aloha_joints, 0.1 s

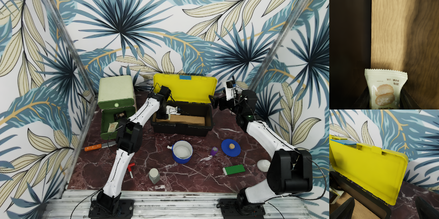R joints 1 89 63 11 -23 -6, 486 -229 277, 88 41 -25, 42 -91 0, 89. L joints -26 142 131 -59 2 66, 502 51 66, 26 -19 -95, -96 3 -27, 38. Camera -102 68 904, 61 -2 -79, -1 -100 1
[-0.449, 2.487, 2.286, -1.028, 0.039, 1.154, 0.43, 0.023, 1.549, 1.103, 0.191, -0.406, -0.107, 1.00]

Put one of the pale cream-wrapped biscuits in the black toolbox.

[-0.444, 2.493, 2.242, -0.981, 0.036, 1.160, 0.40, 0.023, 1.549, 1.103, 0.191, -0.406, -0.107, 1.00]
